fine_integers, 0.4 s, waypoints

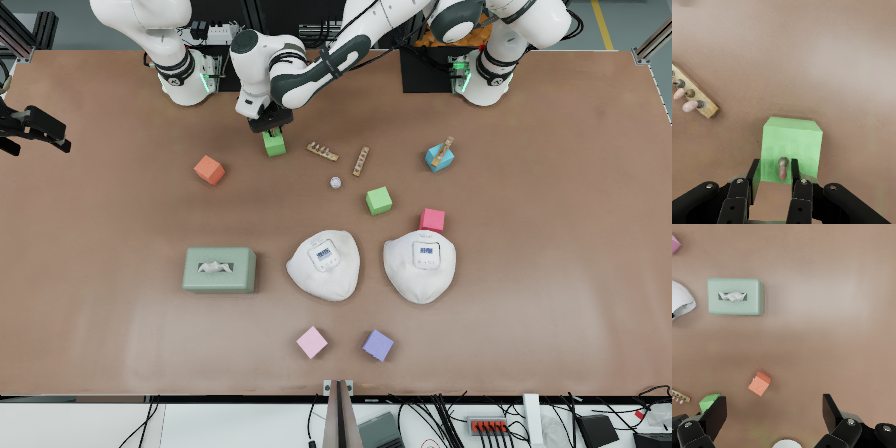R 545 -515 515, -3 4 -100, 4 -100 -4, 89. L 218 -195 84, 2 3 -100, 33 -94 -2, 32. Camera 872 2 1065, -32 0 -95, 0 100 0
54474,-51545,51460,-31041,-672,524,8876,21752,-19538,8390,-30707,-5187,-333,3182

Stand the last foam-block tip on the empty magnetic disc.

54474,-51545,51465,-31042,-670,523,8878,21717,-20245,7284,-30852,-5615,-16,3224
